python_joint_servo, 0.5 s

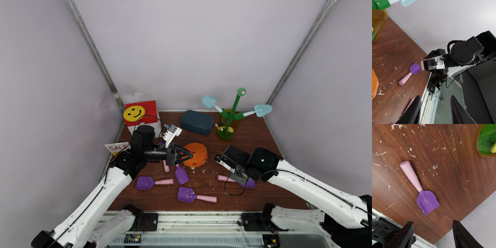R joints 52 73 70 -80 23 -9, 184 -175 188, 36 -16 -92, 79 -48 39, 49. L joints -23 61 56 -23 61 -22, 200 57 313, 4 -98 -22, -67 -19 71, 42. Camera -49 63 800, 64 1 -77, 0 -100 -1
right.servo_j([0.903, 1.269, 1.229, -1.401, 0.397, -0.166])
right.gripper.move(0.049)
left.servo_j([-0.404, 1.065, 0.979, -0.394, 1.062, -0.383])
left.gripper.move(0.042)

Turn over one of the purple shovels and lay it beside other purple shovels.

right.servo_j([0.901, 1.464, 1.011, -1.065, 0.248, -0.510])
left.servo_j([-0.405, 1.065, 0.978, -0.401, 1.071, -0.377])
left.gripper.move(0.041)
